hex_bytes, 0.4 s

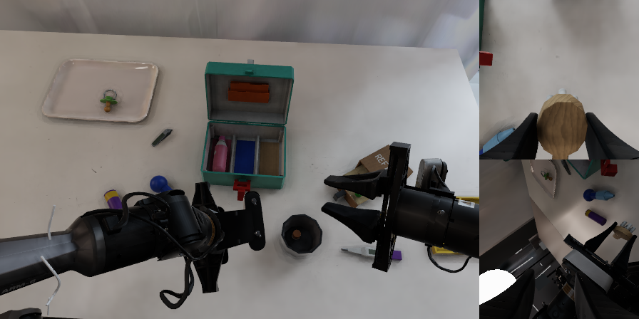R 129 425 190, -82 38 43, 0 75 -66, 32. L -35 586 180, 16 96 21, 10 20 -97, 36. Camera 693, 0 87 50, 100 -1 0

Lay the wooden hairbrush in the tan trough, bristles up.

63279596666861876BACE84F7EA7088FDA27898FFF
